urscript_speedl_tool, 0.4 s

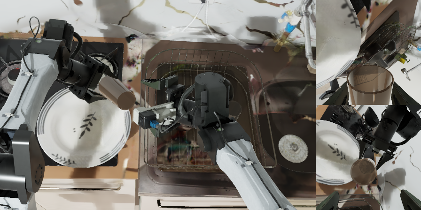R 15 678 375, -81 37 45, 1 -76 65, 91. L -83 746 451, 67 73 13, 44 -54 72, 61. Camera 915, 6 88 47, 100 -7 0

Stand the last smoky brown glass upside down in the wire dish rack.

speedl(in_tool([0.000, -0.001, 0.001, 0.00, 0.01, 0.01]), a=5) # right
rq_move(0) # right
speedl(in_tool([0.001, 0.000, -0.001, 0.00, 0.00, -0.01]), a=5) # left
rq_move(134) # left
